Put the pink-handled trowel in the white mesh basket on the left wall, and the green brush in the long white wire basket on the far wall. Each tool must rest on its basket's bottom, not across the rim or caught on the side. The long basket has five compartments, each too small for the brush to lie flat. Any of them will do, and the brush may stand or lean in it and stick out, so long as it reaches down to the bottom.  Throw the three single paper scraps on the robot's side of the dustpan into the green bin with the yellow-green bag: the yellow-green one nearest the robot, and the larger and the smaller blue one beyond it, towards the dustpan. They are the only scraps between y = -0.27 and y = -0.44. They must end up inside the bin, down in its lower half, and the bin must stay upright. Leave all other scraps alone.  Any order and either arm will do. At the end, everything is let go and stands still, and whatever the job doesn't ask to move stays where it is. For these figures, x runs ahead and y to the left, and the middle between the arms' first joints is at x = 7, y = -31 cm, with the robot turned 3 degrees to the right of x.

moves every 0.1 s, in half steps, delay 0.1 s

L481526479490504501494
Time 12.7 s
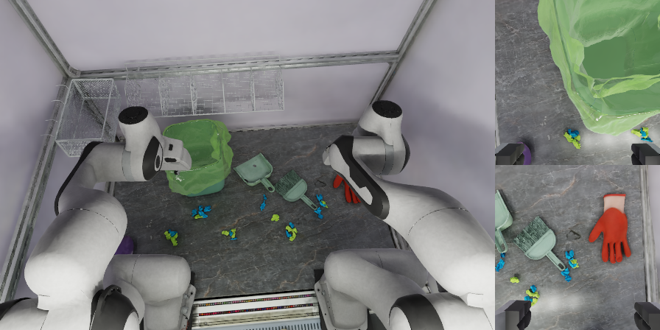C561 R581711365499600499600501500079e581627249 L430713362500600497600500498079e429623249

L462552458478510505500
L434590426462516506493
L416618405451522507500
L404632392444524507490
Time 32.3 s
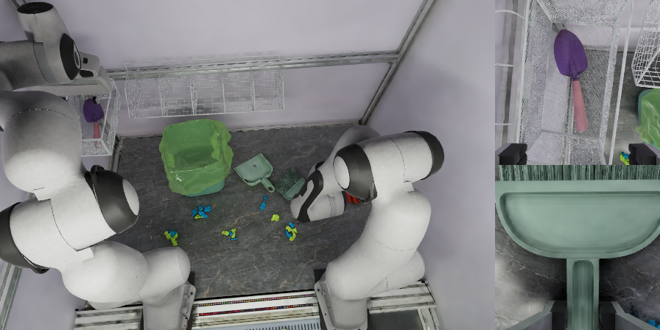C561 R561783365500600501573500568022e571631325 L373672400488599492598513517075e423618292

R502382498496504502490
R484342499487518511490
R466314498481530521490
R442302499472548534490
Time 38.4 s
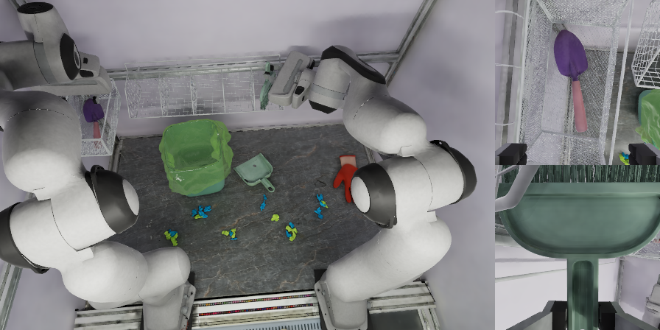C561 R514676438410503544456511411022e574624310 L373672400488599492598513518075e423618292

R497530522502500506490
R497528520502500506490
R497526518502500506490
R497526516502498506490
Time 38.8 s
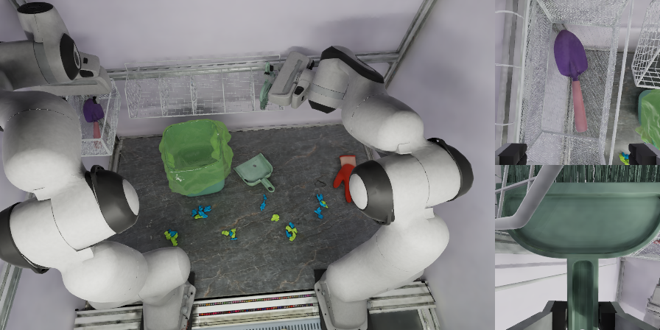C561 R514678440410503544456511411022e574625312 L373672400488599492598513518075e423618292

R497524516502498506524
R497522514502498506524
R497522514502500506523
R497516514502500506500
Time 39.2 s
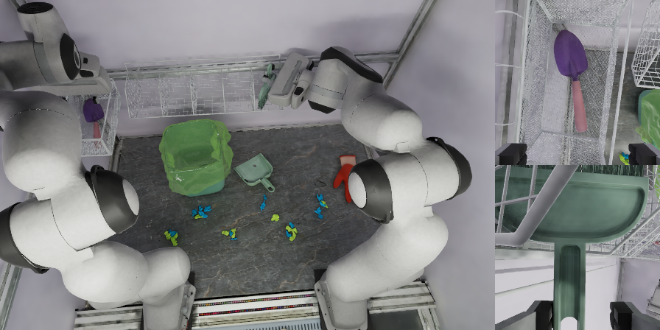C561 R514679440410503544457510411045e574625312 L373672400488599492598513518075e423618292

R499506512504500506500
R501498512
R501492510
R500490508
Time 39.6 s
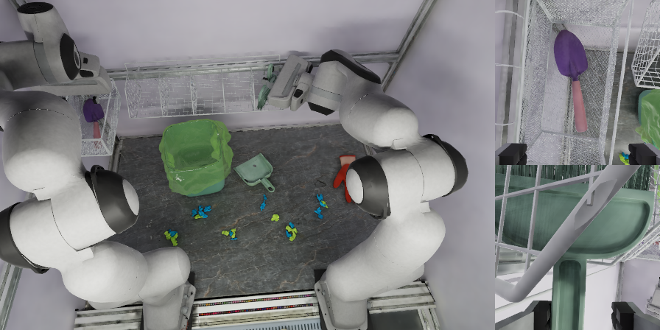C561 R514682441410501544457510410045e574626315 L373672400488599492598513518075e423618292

R498492504
R496496500
R498500500
hold
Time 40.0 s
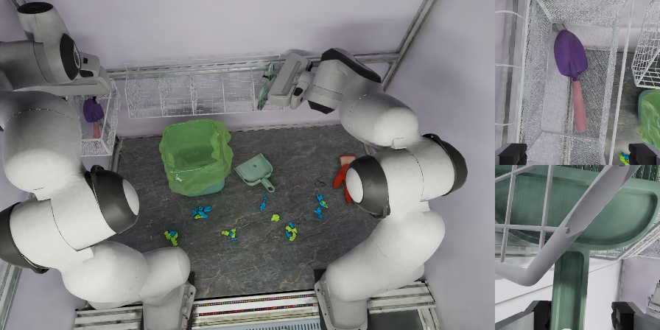C561 R514680442410499543457511411045e574626315 L373672400488599492598513518075e423618292

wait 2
R525496483
R550488469
R590476441502494494500
R624466411507488490500
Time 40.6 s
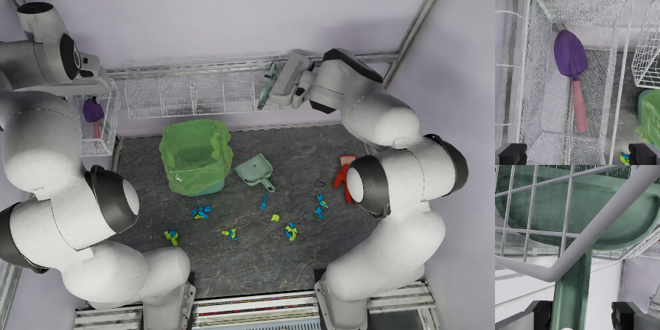C561 R517680442410499544456511411045e575626314 L373672400488599492598513518075e423618292

R631476382520470475500
R624490361528456464500
R575536356539440452500
R528576361545432445500
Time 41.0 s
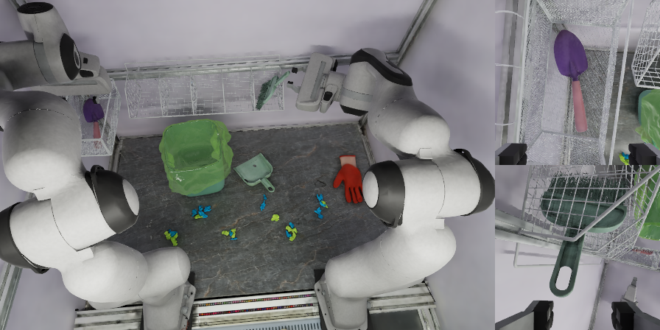C561 R535677430405506531472526408045e580623307 L373672400488599492598513518075e423618292

R485608375550428441506
R465622386552426439506
R458626393554424439507
R458626397554422439500
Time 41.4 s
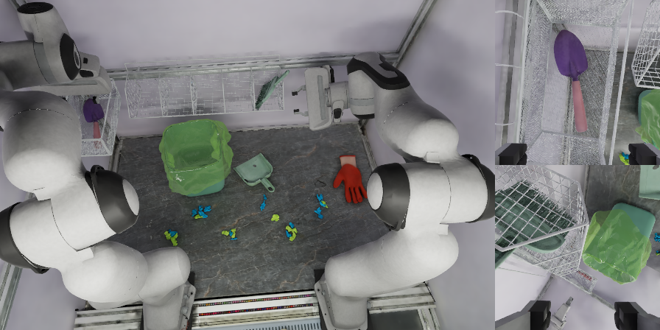C561 R535692413405531502515551416049e581622304 L373672400488599492598513518075e423618292

R462628404556424439505
R465630408556424439500
R469628408557420445505
R474626406559416451500
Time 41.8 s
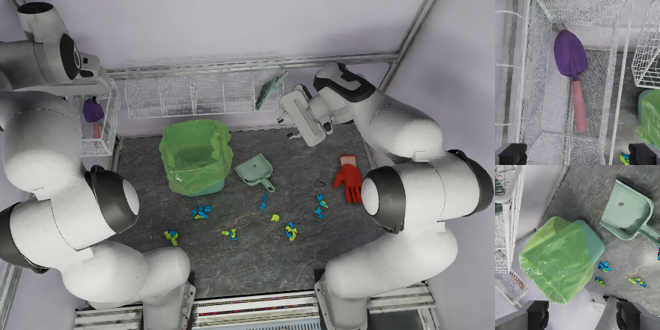C561 R528710400422559479560560447052e578622305 L373672400488599492598513518075e423618292

R478622406558412461500
R482620407556410465500
R486616405556408469500
R488614403556406469500
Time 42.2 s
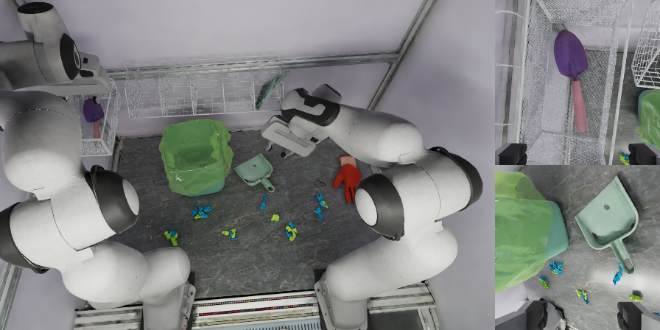C561 R522728387447579470584554496053e574622304 L373672400488599492598513518075e423618292

R490610399556404469500
R494606395554404471500
R507588384556402471500
R519570377556402471500
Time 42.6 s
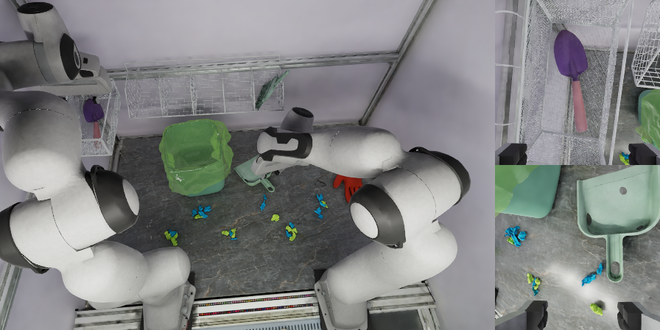C561 R518745372473593473579537549053e570622302 L373672400488599492598513518075e423618292

R538564370554406473500
R552560367553410477500
R552562395543432483500
R547566423531452490500
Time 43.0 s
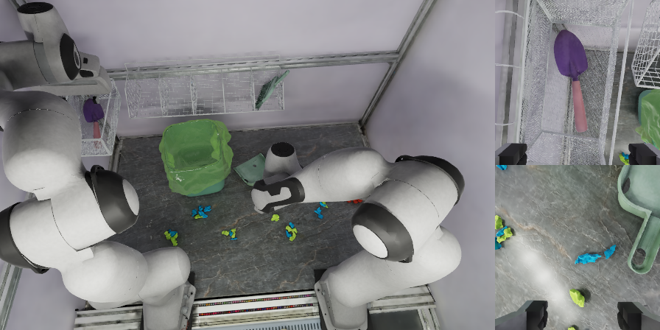C561 R521758355496599489550512586053e568622298 L373672400488599492598513518075e423618292

R533544458518474495500
R519524481512488499500
R508510494508496500500
R504502500506498500500
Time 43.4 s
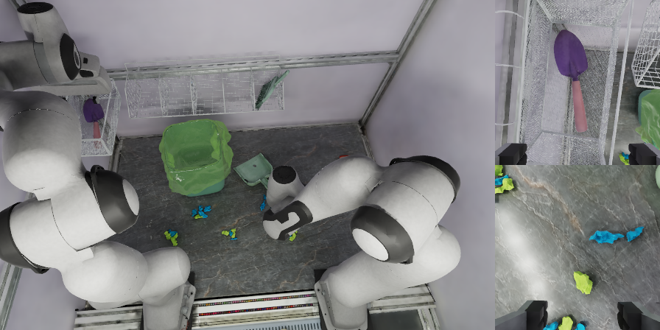C561 R525765347500600497536503593053e567622298 L373672400488599492598513518075e423618292

hold
hold
R504500498
R504500498
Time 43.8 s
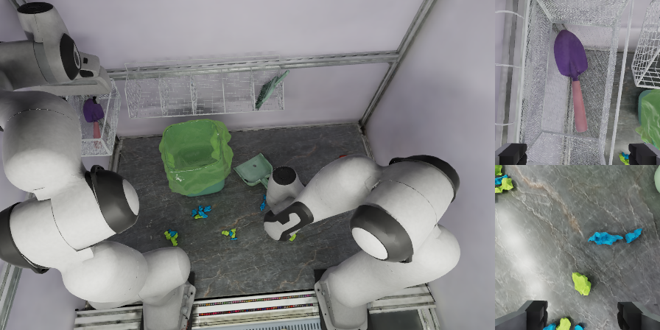C561 R525765348500600499535501594053e567622298 L373672400488599492598513518075e423618292

R504500498
hold
hold
hold
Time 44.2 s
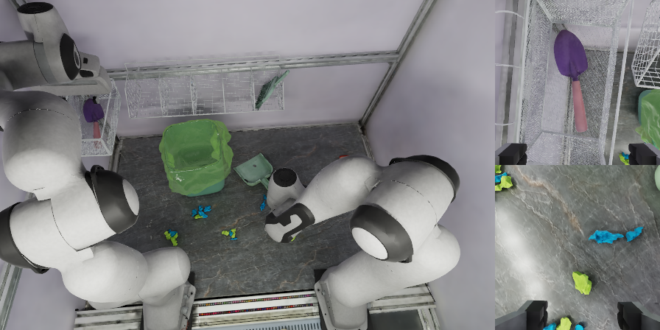C561 R525765347500600499535501594053e567622299 L373672400488599492598513518075e423618292

hold
R500526502
R498556502
R498586500
R496606498
R494598498
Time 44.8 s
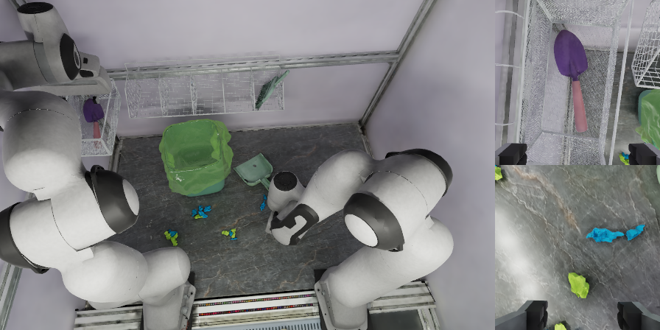C561 R526770347500600502535498594053e565624305 L373672400488599492598513518075e423618292

R488580501
R484556507
R483538511
R485526511
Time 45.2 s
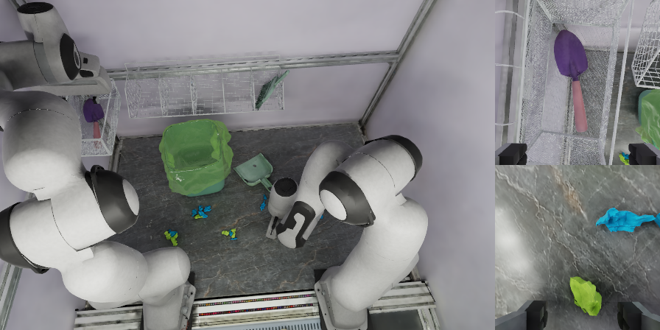C561 R527781346500600499535501594053e558630316 L373672400488599492598514518075e423618292

R487520509
R490516507500500498486
R490514507500500498486
R490512507500500498494
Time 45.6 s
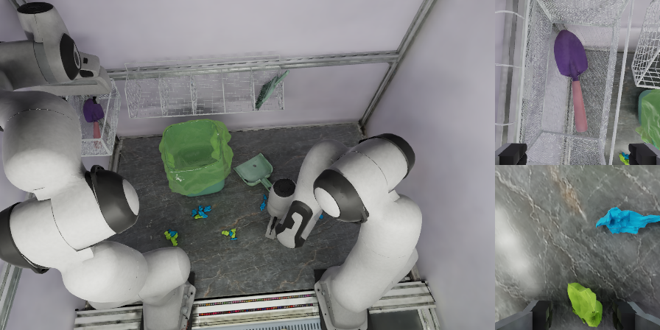C561 R527782347500600499536501593038e556631318 L373672400488599492598514518075e423618292

R490512507500500500509
R490510507
R490510507
R492510506
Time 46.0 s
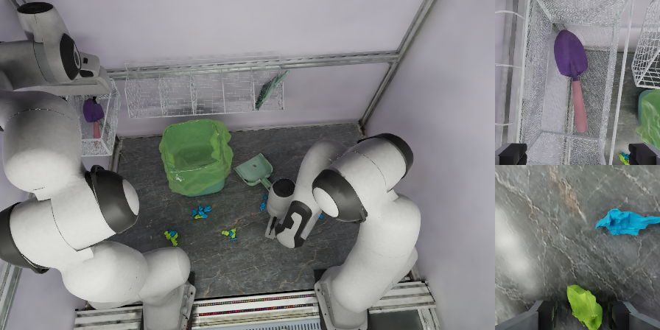C561 R526783347500600500536501593039e556631318 L373672400488599492598514518075e423618292

R494508504
R496504502
hold
hold
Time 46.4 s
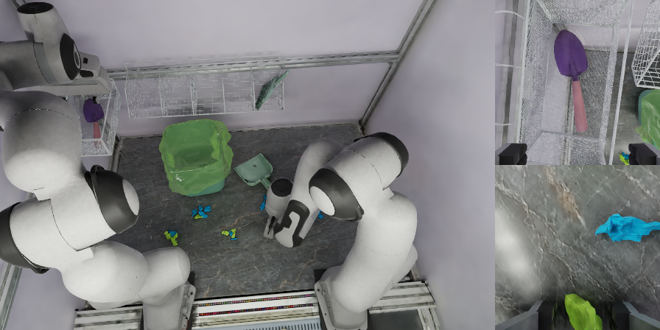C561 R525784348500600499535501593039e555633319 L373672400488599492598514518075e423618292

hold
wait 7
R502498498500500500495
R502498498500500500495
R502498498500500500494
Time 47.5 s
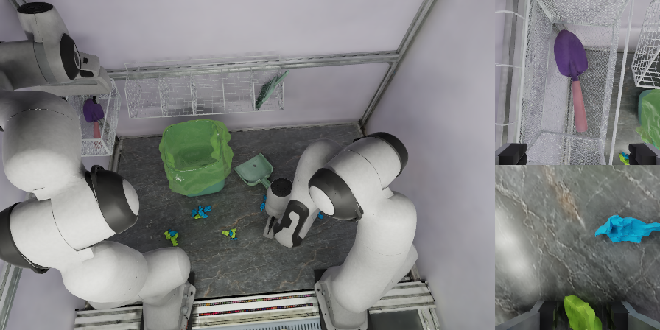C561 R525784348500600499535501593033e554633320 L373672400488599492598514518075e423618292

R502498498500500500494
R502498498500500500494
R502498498500500500494
R502498498500500500494
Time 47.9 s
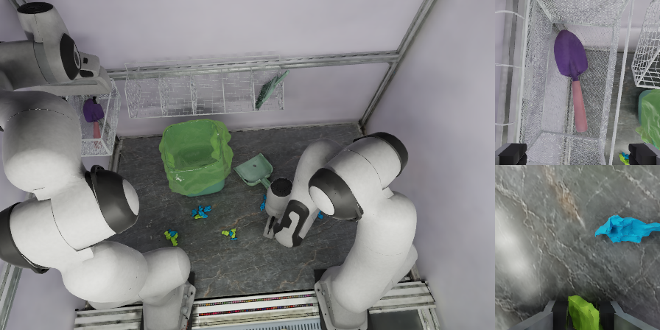C561 R525784348500600499535501593022e554633320 L373672400488599492598514518075e423618292

R502498498500500500494
R500498498500500500494
R500498500500500500495
R500500500500500500495
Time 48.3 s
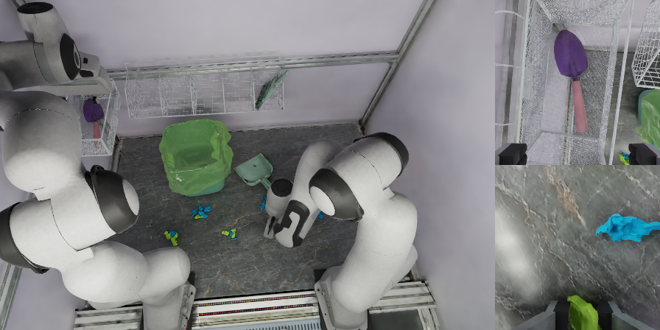C561 R525784347500600499535501593018e555632319 L373672400488599492598514518075e423618292

R496462502500502500507
R490424503
R481372517500514498500
R478332529500522496500
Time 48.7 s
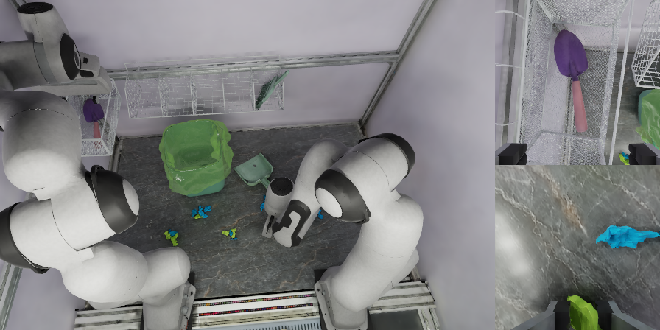C561 R523780348499600499538502593018e558630315 L373672400488599492598514518075e423618292

R475310547502532496500
R467304556502538496500
R458308564502544496500
R452314569500548498500
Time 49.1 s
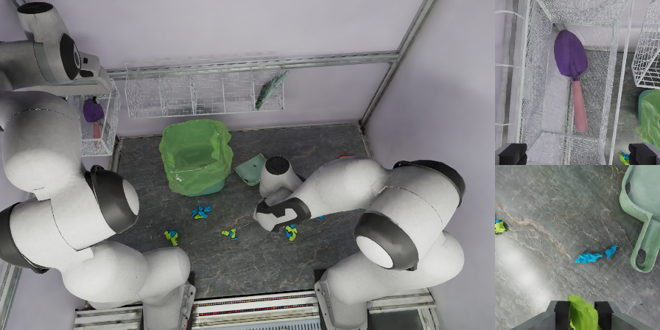C561 R518754355499600500554500584018e569621293 L373672400488599492598514518075e423618292

R442326573496552498500
R433336576494552500500
R409354581494554500500
R389370586492554500500
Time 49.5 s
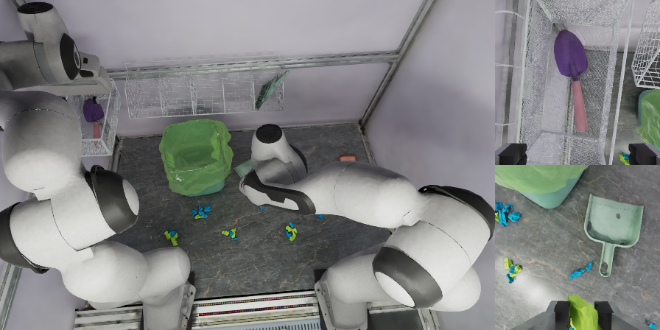C561 R510727365499600503574499568018e573620281 L373672400488599492598514518075e423618292

R365400588492554498500
R346426595490552495500
R328462600490552495500
R317486605490554495500
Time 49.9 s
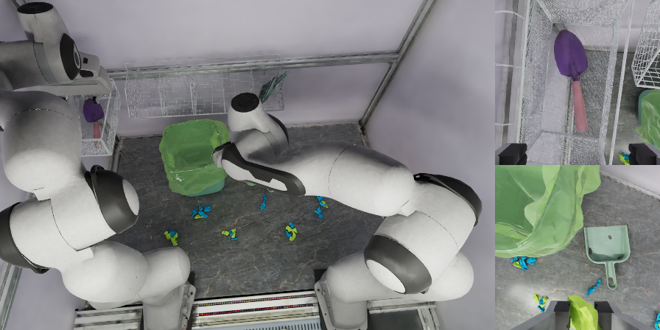C561 R492709375498600504589500545018e569621288 L373672400488599492598514518075e423618292

R314510603488554497500
R310526599488552497500
R335532584490544497500
R361534574492538496500
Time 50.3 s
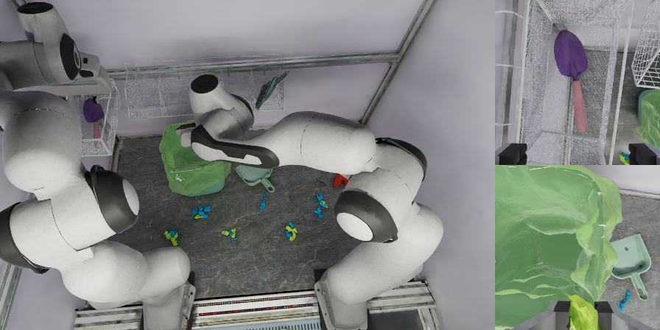C561 R467707386498600503598502521018e560627310 L373672400488599492598514518075e423618292

R410530557494526494533
R449524543494516494533
R478516533496508494522
R492508526498504494500
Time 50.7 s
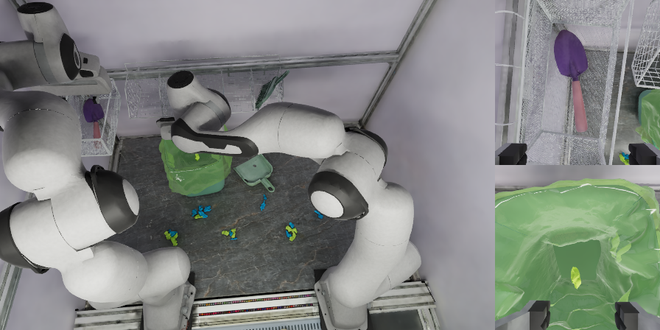C561 R454711391498600500600502509051e551635322 L373672400488599492598514518075e423618292

R497504520500502494500
R497504516
R497504516
R499506514500502494500
